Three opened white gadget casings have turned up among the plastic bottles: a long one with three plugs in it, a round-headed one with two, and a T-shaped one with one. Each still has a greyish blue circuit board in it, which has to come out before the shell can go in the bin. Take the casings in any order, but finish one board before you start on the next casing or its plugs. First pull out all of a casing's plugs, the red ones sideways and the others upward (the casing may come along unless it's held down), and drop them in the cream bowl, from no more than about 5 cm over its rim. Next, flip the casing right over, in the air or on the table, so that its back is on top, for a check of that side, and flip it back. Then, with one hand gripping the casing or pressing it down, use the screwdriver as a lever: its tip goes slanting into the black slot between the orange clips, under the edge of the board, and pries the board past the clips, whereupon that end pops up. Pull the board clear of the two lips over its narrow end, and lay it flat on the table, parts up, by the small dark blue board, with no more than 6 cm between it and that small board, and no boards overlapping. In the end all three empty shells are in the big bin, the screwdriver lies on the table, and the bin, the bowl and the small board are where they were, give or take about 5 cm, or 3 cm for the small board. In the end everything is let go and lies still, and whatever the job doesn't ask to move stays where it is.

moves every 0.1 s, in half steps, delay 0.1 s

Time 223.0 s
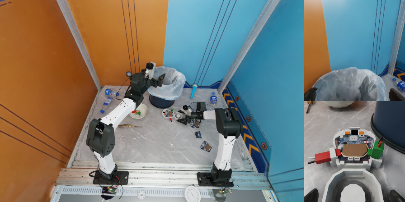C550 R557716388412541525528501596086 L512622408557490582582499443092

L490536492493502504500
L493534497493502504500
L498534501495502503500
L500538504493502504500
L500542507493500504500
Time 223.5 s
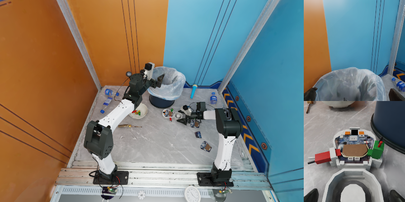C550 R557716388412541525528501596086 L510621406557489582582499443092

L500542507493500504500
L500542507493500504500
L501534506493500504500
L500522504
L500514504
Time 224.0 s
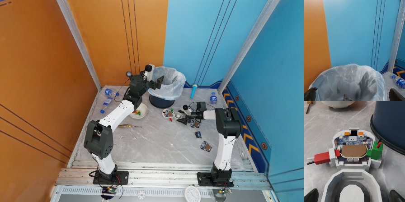C550 R557715389412541525528501596086 L510624406557492582582499443092

L502514503
L502512503
L502510503
L502510503
L502508503
L502508503
L502508503
L502508503
L502508503
L502508503
L502506503
L502506503
L501504502
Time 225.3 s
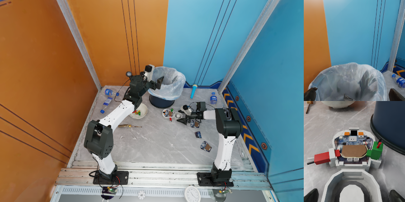C550 R557715389412541525528501596086 L510625406557493582582499443092

hold
hold
hold
R499500498498500501460 L502522480492496502494
R499500498498500501460 L504544460482490504494
R499500498498500501460 L505562443475484506500
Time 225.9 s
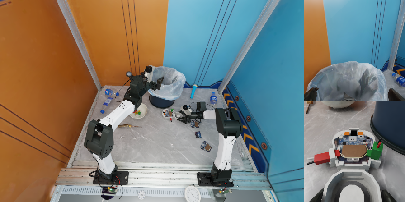C550 R557715389412541525528501596064 L510629406556496583583498444089

R500502500500500500460 L504546430475480506494
R499500498500500500460 L497528427479478504494
R499500498500500500460 L489526432479474501500
L485538434476472503493
R499500498 L486550436473472505493
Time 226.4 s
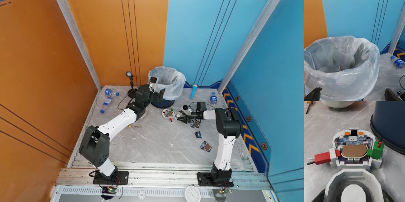C550 R557715389412541525528501596062 L514643394549514586587495451080

R500502500 L487554437473472505500
R499484498 L483556438473472505494
R499468498 L482556436473472505494
R498452497 L480556437473472505500
R488448481 L481556434473470505493
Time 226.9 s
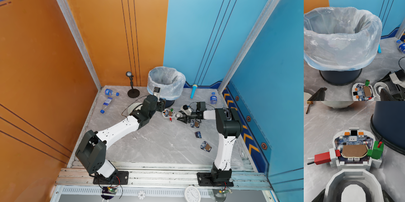C550 R557715389412541525528502596062 L516657381538533586592492462069

R480444468 L481558434474470507493
R472442458506498501490 L481558434474470507500
R463448448508496505490 L478560434474470507493
R456454443512496504490 L476564435472468508493
R453458439515496505490 L475568436471468511500
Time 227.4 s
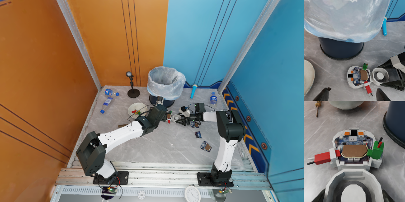C550 R552713380413544522528508596062 L518668369526549583596491475058

R452458440518496506490 L476574435470468512494
R451456448520498506490 L480578437471470513494
R454456451520498506490 L481572439472470512500
R452458452520498506490 L483562442474470511494
R452460452520498506490 L484554444476470510494
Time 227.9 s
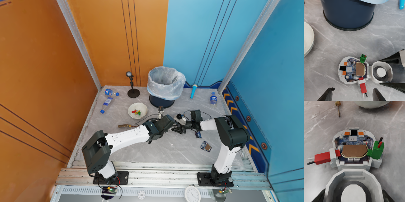C550 R542713363413545518524509597062 L518684355513566574599493488050

R454462456520500506490 L484550447479472511500
R466472472520502506490 L482548448480474513500
R478480490520502509490 L480544451482476513500
R488484507519504507490 L480534460486478511500
R494494513518504506490 L481528465487482510493
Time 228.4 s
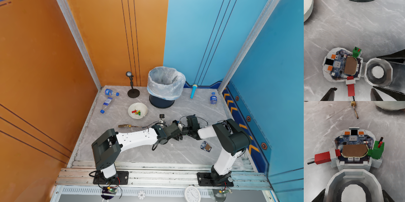C550 R535714353412545517522507597062 L519695346502577563600496501045

R494502513516502507490 L483522468489484509493
R497508511515500505490 L487518471489488509500
R500508507512500504490 L488514477492490510500
R503510501506502501490 L487508482494492509500
R507514496501504497490 L486504485496494509500
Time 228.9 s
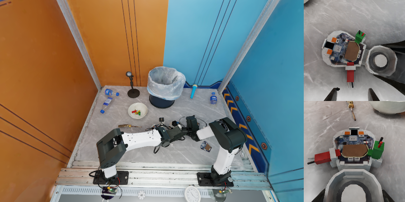C550 R533715354411542520523502597062 L519699341497581559600498508039

R510518494497504495490 L486502485496496509500
R511524491494506494490 L489502486496496509500
R514528489491506494490 L489504486496498509500
R514528489491506494490 L488502488496498509500
R513528490490506492490 L487500490496498509500
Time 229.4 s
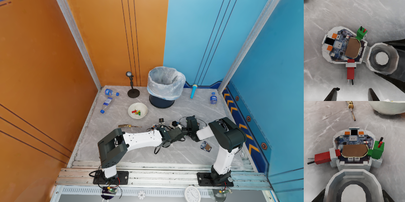C550 R533715354411541520523501597062 L519700340496582557599498510039

R513528490490506492490 L487500490497498511500
R513528490490506492490 L486498492499498510500
R513528490490506492490 L486498492499498510500
R514528489490506492490 L487498494498498508500
R513528490490506492490 L489498497500498507500
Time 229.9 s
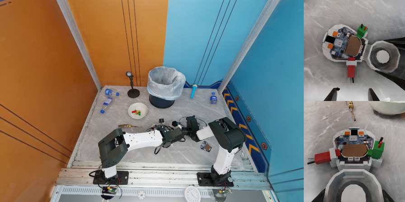C550 R533715354411541520523501597062 L519700340495582556599499511039

R513528490490506492490 L492498498
R513528490490506492490 L493500500
R513528490490506492490
R513528490490506492490 L498498504
R513526490491506494490 L500498504
